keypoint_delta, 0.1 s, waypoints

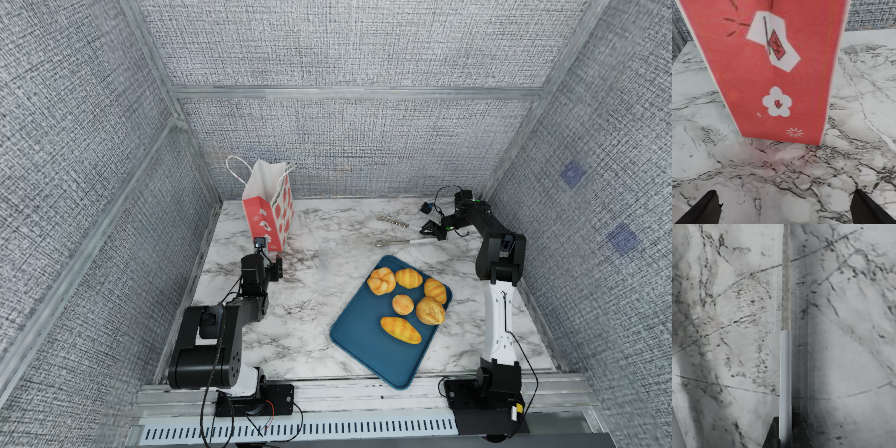R 353 865 685, -65 72 24, 38 3 93, 6. L -225 784 502, -9 44 89, 100 8 6, 77. Camera 881, 1 77 64, 100 -1 0

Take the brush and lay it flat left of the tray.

R495472493502499508498498498 L510485498478505495522514495
